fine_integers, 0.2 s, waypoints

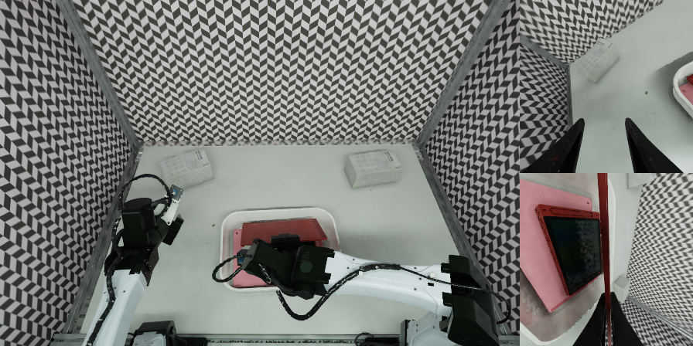R 227 6 178, 77 4 -64, 63 6 77, 5. L 309 317 184, 81 2 -59, -28 -87 -41, 53. Camera -111 49 882, 63 2 -78, 1 -100 -2
22727,597,17757,16324,17673,8166,495,30917,31729,18443,-25144,6490,-12672,5287

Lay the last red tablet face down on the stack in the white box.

22491,874,18546,16290,17277,8368,0,30996,31621,18541,-25203,6815,-12877,5382
